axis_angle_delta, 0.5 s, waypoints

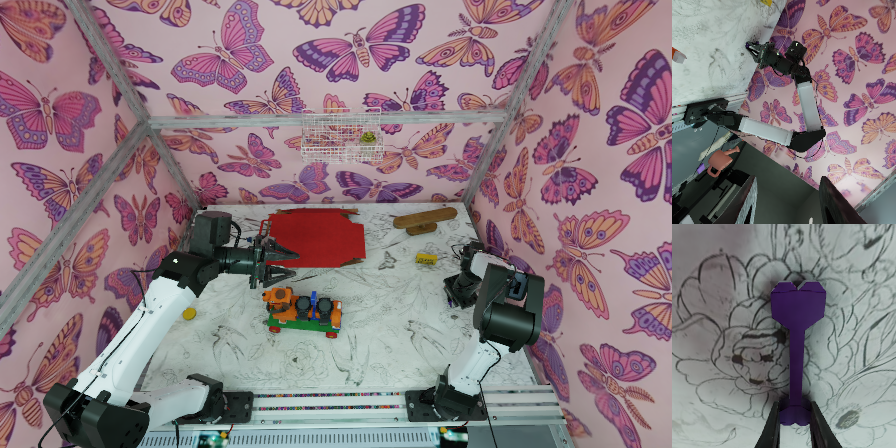R 285 -403 14, -2 1 -100, -94 -33 1, 21. L 237 75 343, 9 -95 -31, 48 -23 85, 45. Camera -107 -27 906, 63 0 -77, -1 -100 -1

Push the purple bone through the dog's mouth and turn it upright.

right position: 0.2 1.3 4.7; rotation: 0.05 -0.49 0.87 5.6; gripper: 0.0
left position: 0.0 0.0 0.0; gripper: 4.6
